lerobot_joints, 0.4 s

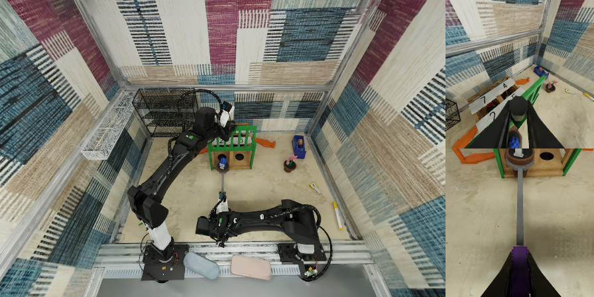R joints 83 109 75 -48 45 81, 166 48 84, 71 1 -71, -2 -100 -3, 21. L joints -32 101 110 -29 12 4, 433 -4 382, 67 -66 -35, -70 -72 1, 22. Camera -124 30 897, 64 1 -77, -1 -100 -2
{"right_j1.pos": 82.7, "right_j2.pos": 109.0, "right_j3.pos": 75.0, "right_j4.pos": -47.6, "right_j5.pos": 45.0, "right_j6.pos": 80.8, "right_grip.pos": 23, "left_j1.pos": -32.4, "left_j2.pos": 100.8, "left_j3.pos": 109.9, "left_j4.pos": -29.5, "left_j5.pos": 11.9, "left_j6.pos": 4.0, "left_grip.pos": 24}

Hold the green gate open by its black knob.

{"right_j1.pos": 79.3, "right_j2.pos": 108.5, "right_j3.pos": 74.7, "right_j4.pos": -42.7, "right_j5.pos": 44.0, "right_j6.pos": 74.9, "right_grip.pos": 0, "left_j1.pos": -32.4, "left_j2.pos": 100.8, "left_j3.pos": 109.9, "left_j4.pos": -29.5, "left_j5.pos": 11.9, "left_j6.pos": 4.0, "left_grip.pos": 0}
